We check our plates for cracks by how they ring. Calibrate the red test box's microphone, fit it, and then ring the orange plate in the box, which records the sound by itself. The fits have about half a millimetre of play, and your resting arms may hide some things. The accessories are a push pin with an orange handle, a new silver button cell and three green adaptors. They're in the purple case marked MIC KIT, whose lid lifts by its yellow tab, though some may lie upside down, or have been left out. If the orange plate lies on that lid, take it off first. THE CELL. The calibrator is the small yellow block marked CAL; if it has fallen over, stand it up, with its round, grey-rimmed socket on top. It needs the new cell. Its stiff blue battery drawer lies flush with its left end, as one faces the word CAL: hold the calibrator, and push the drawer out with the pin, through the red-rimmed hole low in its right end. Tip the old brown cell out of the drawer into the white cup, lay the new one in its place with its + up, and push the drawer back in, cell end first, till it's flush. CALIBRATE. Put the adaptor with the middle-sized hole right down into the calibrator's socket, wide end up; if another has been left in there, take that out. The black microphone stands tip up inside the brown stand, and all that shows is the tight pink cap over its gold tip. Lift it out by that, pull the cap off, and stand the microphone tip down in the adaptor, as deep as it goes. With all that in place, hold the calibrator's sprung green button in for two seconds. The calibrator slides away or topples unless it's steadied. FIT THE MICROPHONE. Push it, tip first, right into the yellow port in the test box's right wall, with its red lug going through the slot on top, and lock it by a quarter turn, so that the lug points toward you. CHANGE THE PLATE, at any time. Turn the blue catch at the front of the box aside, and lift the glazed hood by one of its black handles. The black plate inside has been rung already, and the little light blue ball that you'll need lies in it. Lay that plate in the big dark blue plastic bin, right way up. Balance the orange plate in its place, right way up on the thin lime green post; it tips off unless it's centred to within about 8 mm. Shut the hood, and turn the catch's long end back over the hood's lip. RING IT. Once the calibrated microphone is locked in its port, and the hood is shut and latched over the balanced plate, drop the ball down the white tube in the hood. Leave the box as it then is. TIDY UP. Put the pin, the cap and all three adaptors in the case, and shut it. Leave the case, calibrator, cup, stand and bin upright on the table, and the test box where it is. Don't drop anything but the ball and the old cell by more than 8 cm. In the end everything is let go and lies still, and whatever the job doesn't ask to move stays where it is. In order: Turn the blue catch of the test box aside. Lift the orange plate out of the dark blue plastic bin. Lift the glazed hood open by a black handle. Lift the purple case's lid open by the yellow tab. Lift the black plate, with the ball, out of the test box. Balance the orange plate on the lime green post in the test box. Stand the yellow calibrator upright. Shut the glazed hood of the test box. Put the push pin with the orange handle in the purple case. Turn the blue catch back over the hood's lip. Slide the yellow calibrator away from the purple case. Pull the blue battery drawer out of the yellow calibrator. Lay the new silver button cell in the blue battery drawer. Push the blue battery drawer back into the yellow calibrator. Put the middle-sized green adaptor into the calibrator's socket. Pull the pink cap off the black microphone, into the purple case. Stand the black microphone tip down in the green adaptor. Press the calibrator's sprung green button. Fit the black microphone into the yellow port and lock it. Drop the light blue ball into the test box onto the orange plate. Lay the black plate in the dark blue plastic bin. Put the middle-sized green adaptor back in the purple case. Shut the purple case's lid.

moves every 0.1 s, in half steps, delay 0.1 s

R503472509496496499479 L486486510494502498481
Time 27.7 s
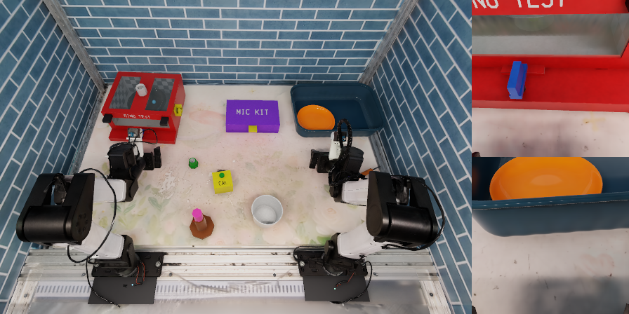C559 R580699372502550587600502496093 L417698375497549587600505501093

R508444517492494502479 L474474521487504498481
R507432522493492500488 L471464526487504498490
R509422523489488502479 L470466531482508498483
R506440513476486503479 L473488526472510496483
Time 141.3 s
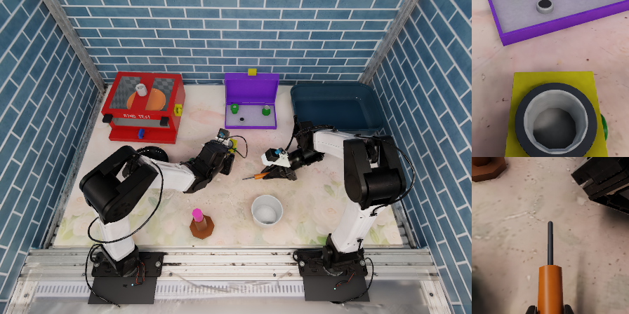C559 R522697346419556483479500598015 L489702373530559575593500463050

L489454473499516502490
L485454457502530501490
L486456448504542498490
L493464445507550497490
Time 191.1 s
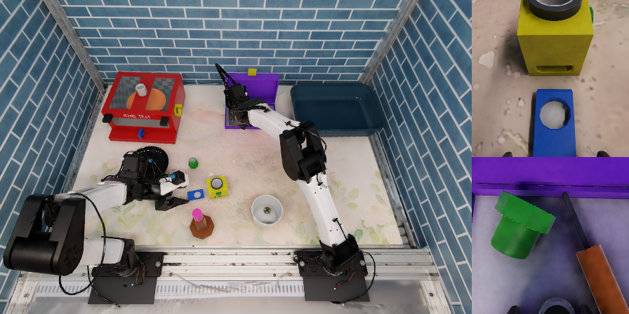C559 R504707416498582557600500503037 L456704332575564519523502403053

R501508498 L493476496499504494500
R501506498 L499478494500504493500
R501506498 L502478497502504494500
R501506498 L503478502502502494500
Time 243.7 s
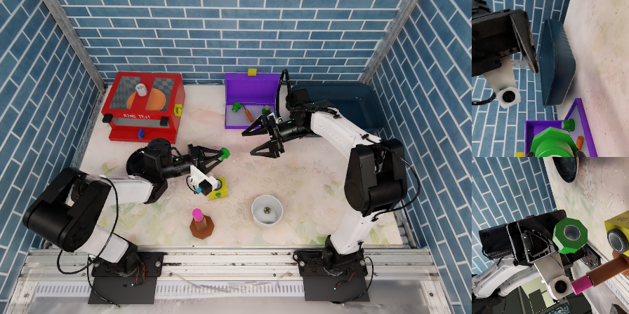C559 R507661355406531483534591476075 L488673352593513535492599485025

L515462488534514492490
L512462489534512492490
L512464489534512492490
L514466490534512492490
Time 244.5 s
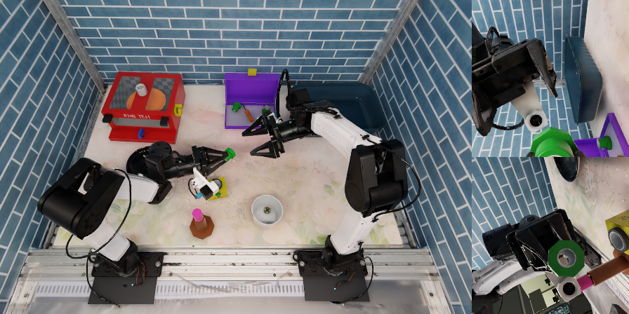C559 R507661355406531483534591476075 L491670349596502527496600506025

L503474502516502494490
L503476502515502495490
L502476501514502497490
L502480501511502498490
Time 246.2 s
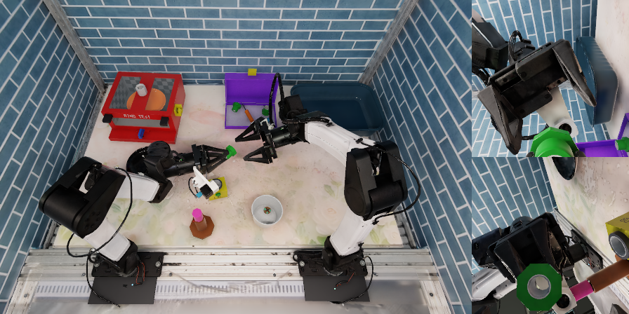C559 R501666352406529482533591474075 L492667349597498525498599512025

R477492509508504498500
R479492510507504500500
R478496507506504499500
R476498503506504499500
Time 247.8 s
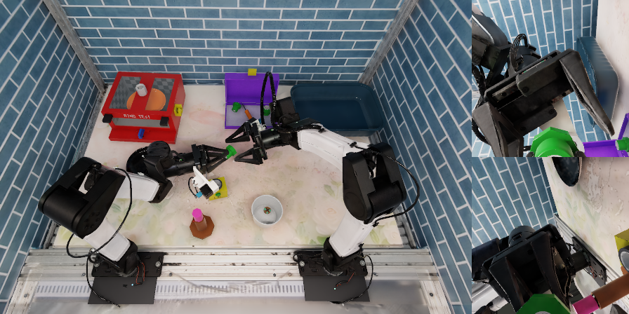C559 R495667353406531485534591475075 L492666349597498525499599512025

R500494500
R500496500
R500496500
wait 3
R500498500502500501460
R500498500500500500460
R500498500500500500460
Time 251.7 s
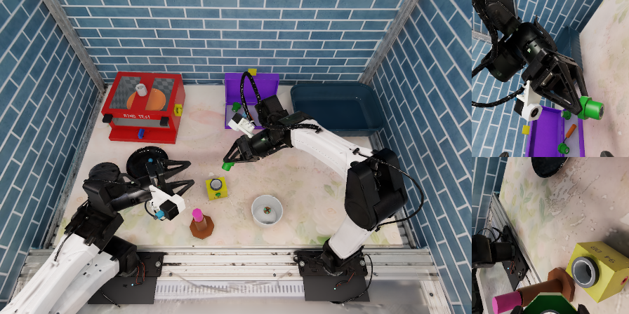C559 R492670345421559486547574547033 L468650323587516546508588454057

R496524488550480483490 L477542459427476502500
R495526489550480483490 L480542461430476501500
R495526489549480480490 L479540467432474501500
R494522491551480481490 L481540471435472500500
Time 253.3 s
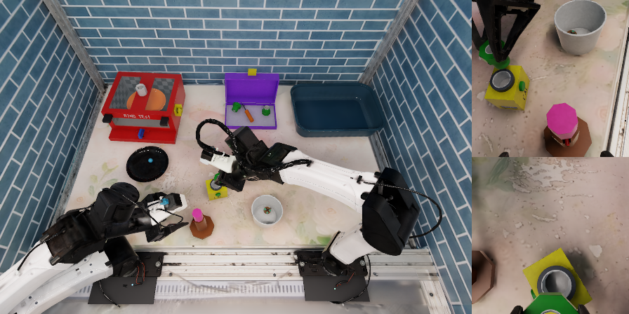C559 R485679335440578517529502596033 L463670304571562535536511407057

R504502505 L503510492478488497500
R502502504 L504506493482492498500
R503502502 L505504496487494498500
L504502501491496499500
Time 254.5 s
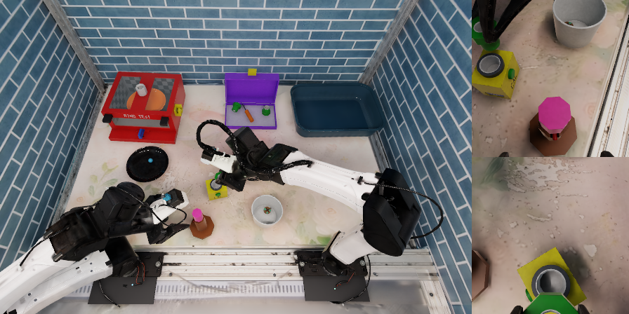C559 R485679336440578518529500596033 L463671303569565532541501409057

hold
hold
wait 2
R491516503 L514514504500494500500
R482530505499500497490 L524526507500490500500
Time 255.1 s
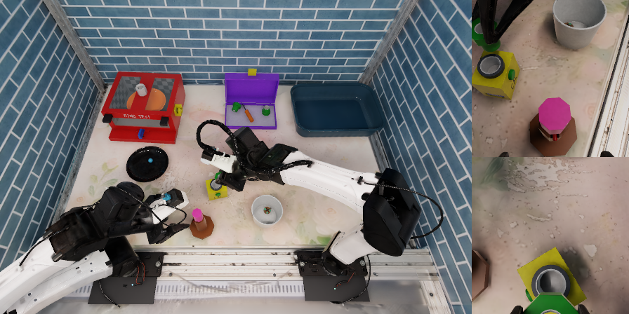C559 R485679336440578518529500596033 L463671303569565532541501409057

R480534506 L526530512500488500500
R478542505496500495490 L521534523500484500500
R481542504496500495490 L517528528503484499500
R484538506 L518524527504488498500
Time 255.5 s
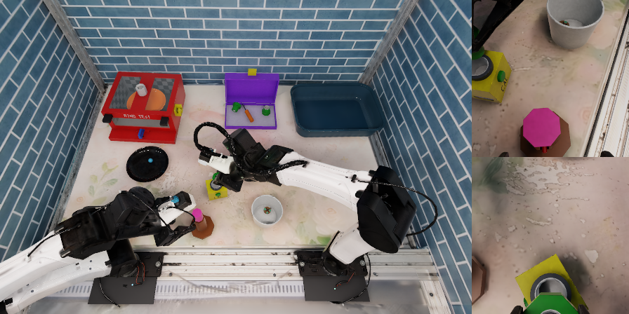C559 R483682337440578518529500596033 L467675303568566532543500410057

R487532506 L516520520504494498500
R491528503 L513516516504494498500
R496524499 L514514514504496498500
R497524498 L514516514
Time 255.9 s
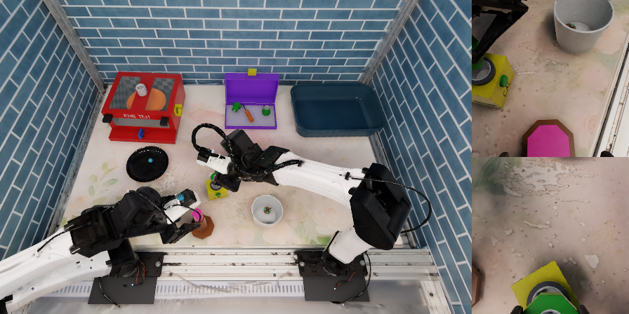C559 R482683337439577519529499596033 L470676305568565533544499410057

R499524497497502498490 L514520514
R499522497 L511518512
R501514498 L508514510
R497506501 L503512507
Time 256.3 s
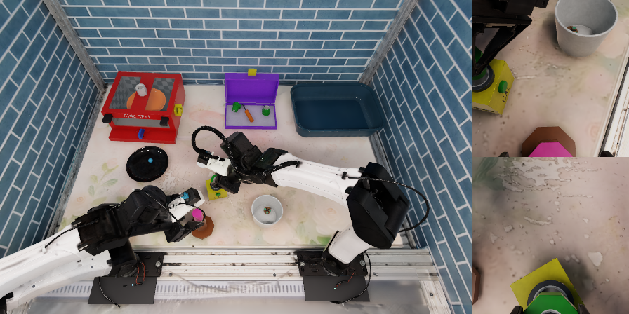C559 R482685337440578518529500596033 L472678306568565533544499410057

R497504501 L501512506
R497504501 L499514504
R500504500 L498514503
L498510503
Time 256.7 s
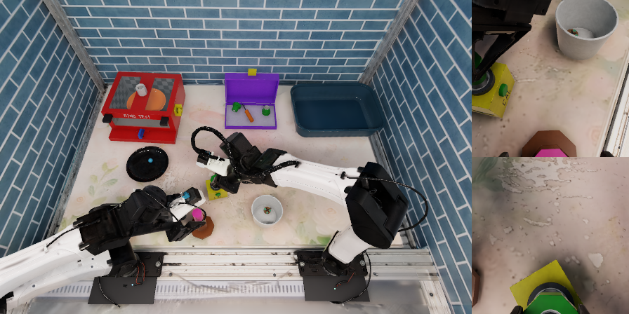C559 R482686337440578518529500596033 L472679306568565534545500410057

L498504503
hold
hold
hold
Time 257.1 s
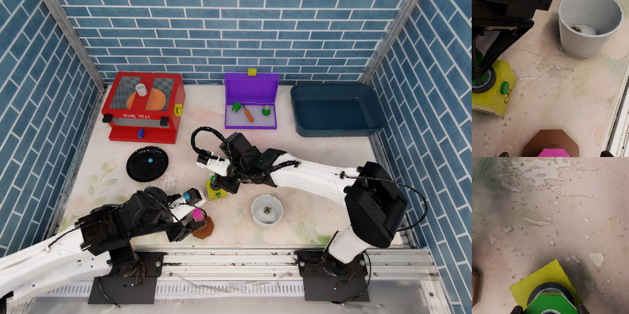C559 R482686337440578518529500596033 L472679307568565535545501411057

hold
hold
R500504500 L500500500501500498460
R500508500 L500500500500500500460
R500514500 L500500500500500500461
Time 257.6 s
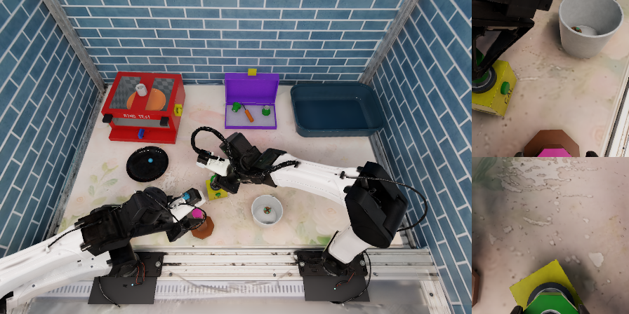C559 R482686337440578518529500596033 L472679307568565535545501411033

R500518500 L500500500500500500475
R500514500 L500500500500500500475
R501510498 L500500500500500500475
R501508498
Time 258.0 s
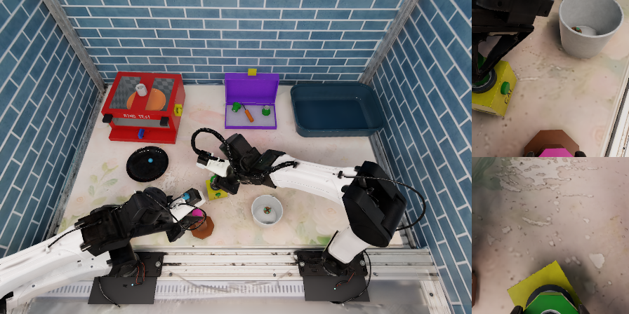C559 R481687337440578519529500596033 L472679307568565535545501411026

R501506498
R503506499 L500472500
R503506499 L500444500
R503506499 L500420500
R503504499 L501408498
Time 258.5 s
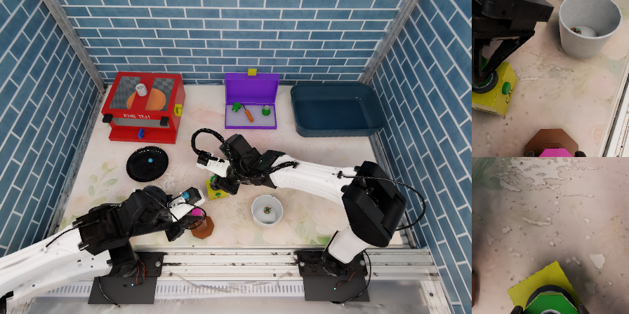C559 R481687337440578519529500596033 L472676307568565535545501411025

R503504499 L498414496
R503504499 L496422495
R503504499 L495446497
L495452497
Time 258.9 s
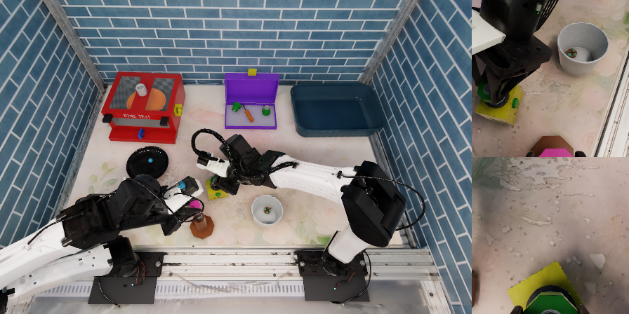C559 R481688337440578518529500596033 L473661307568564536546501411025

L496456495
L498448496
L499456497
L498464496
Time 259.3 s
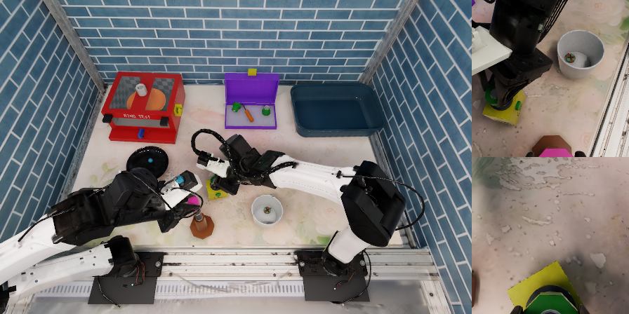C559 R481688337440578518529500596033 L473655307568564535546501411025

L495472497
L497470498
L499468497
L499468497
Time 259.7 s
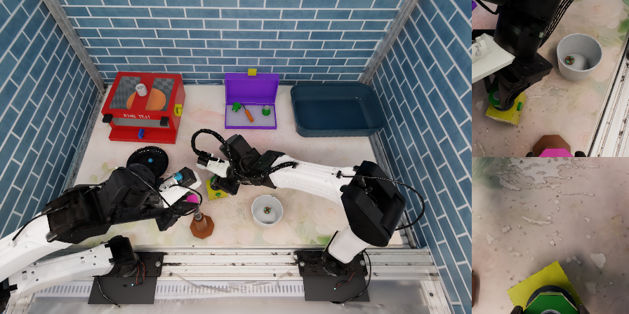C559 R481688337440578518529500596033 L472653307567565535546501411025

L499468497
L499470497
L499476497
L499482497
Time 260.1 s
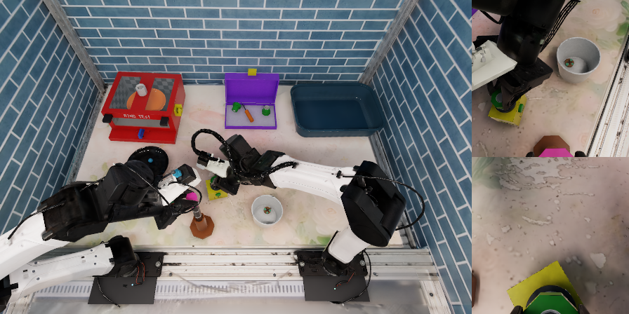C559 R481688337440578518529500596033 L472650307567565535546501411025

L499486497
L499484497
L498486499
L498492499
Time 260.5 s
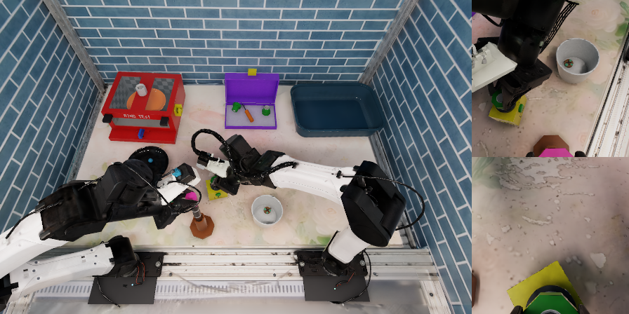C559 R481688337440578518529500596033 L472648307568565535545501411025

hold
hold
hold
hold
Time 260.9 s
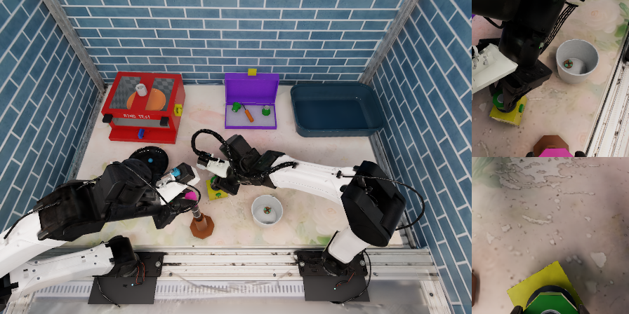C559 R482688337440578518529500596033 L472648307568565535545501411025

R498504499
R498512499
R499514502
R498516503
R494516506
R493510507
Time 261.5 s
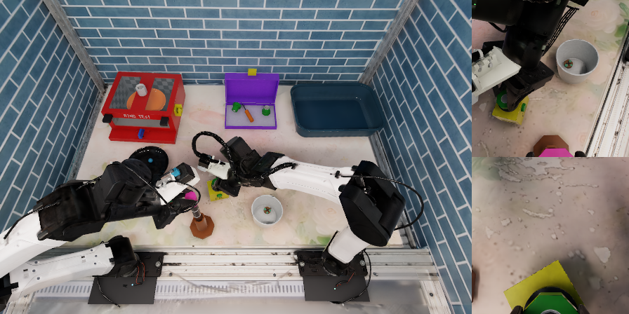C559 R482691336441579517529501596033 L472648307568565535545501411025

R491504506
R491500506
R491500506
R493500507
R493500507
R493500507
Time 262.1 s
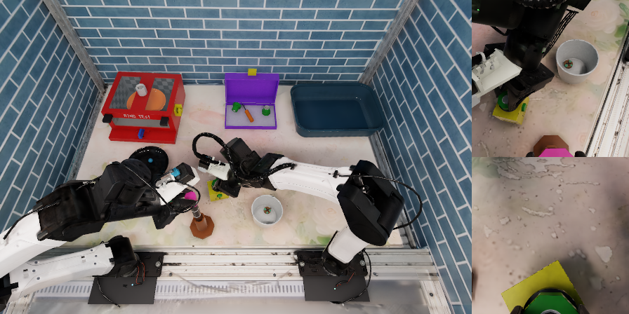C559 R482692336441579518529501596033 L472648307568565535545501411025

R494500506
R496500502
hold
hold
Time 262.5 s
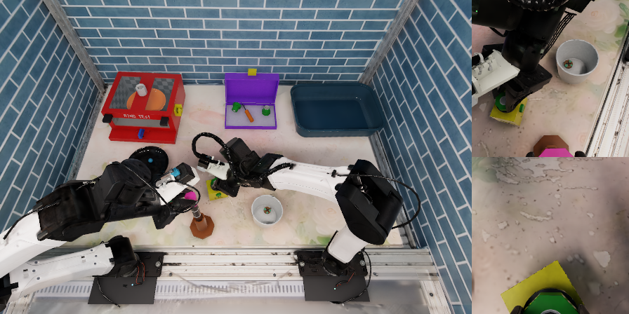C559 R481692337440578518529500596033 L472648307568565535545501411025

hold
R500500500500500500522 L490504527486492500490
R500500500500500500522 L476506551474484500490
R500500500500500500520 L468510570461480501490
L472518561456488502490
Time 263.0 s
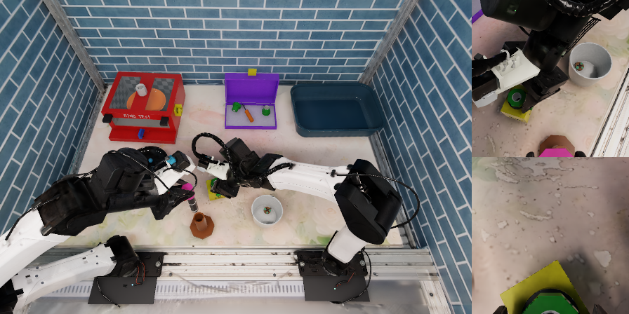C559 R482692337441579518529500596054 L468648316563567539558493419025

R506464499503500502500 L480522542455496499490
R513436499 L485520531456498497490
R514422497504500505500 L490518515463500497490
R522402488513500502500 L488512518463496495490
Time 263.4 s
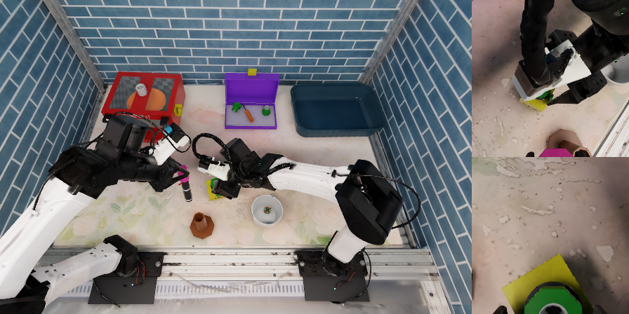C559 R483690336442579517529501596054 L464651328558576530566477429025

R530398479522500495500 L484514528458490494490
R535416473532504485500 L482520538453484495490
R529434471538504479500 L485524538450482496490
R525452480543508475500 L487522530448480495490
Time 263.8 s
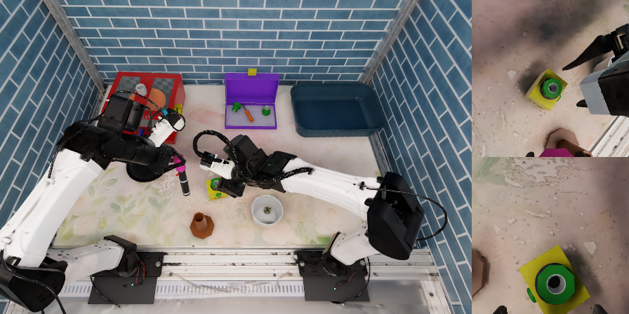C559 R486679333443578525529491595054 L461652336557579524572466439025

R527460492544512474500 L487520527447478494490
R529462500548514474500 L488520526445474493490
R529460503550514475500 L490524522443472491490
R530458505552516479500 L496526517443470491490
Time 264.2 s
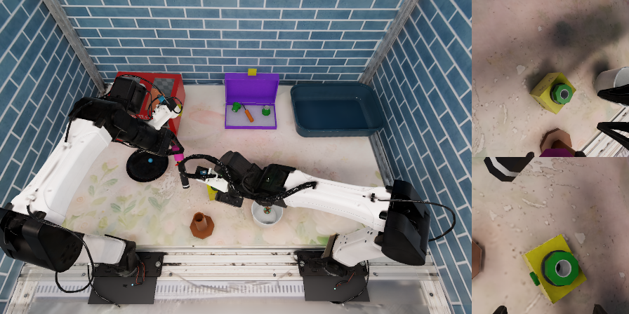C559 R487676327455578543527467590054 L458655346555583514579454460025

R532460507552516479500 L498524513442470490490
R532464509554516480500 L502524511442468490490
R528464512553516482500 L503524509442466490490
R527464513554518483500 L507524504440466489490
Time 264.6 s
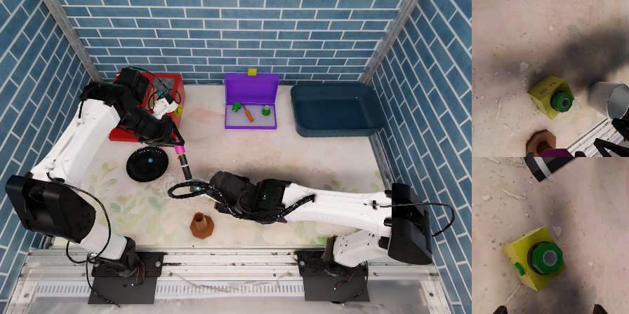C559 R489675325465571561525444579054 L457658353555583505583446483025

R522462514557518487500 L511524502439466491490
R519464515557518487500 L516526498440464489490
R517470514557518487500 L519528493437464490490
R516470513558518488500 L526528486438464488490
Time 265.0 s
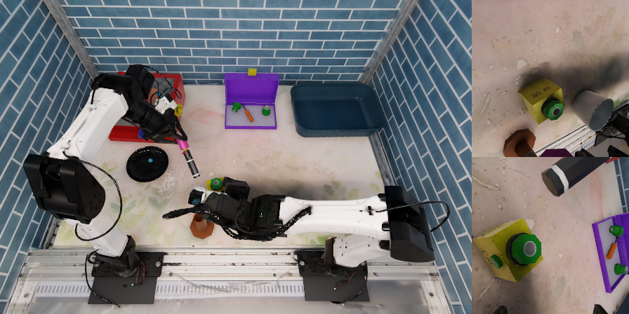C559 R490673325472557577523425563054 L459662358557582497582443509025

R517466511557520490500 L532526488438464488490
R518460509558520493500 L541530481438464488490
R518456509558520495500 L548532479440464489490
R516460508544516498500 L556532470443466489490
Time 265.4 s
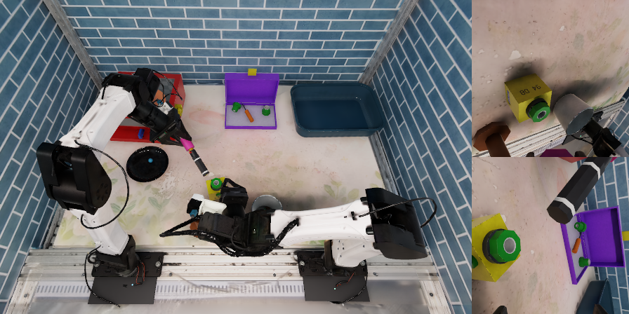C559 R491672324479538590520411542054 L462666359561579491576446535025

R512464510531514501500 L555534464446470488490
R508464510519510503500 L547536461449474490490
R507472507512508503500 L533526469458480491490
R508480503509506501500 L529522471464484493490
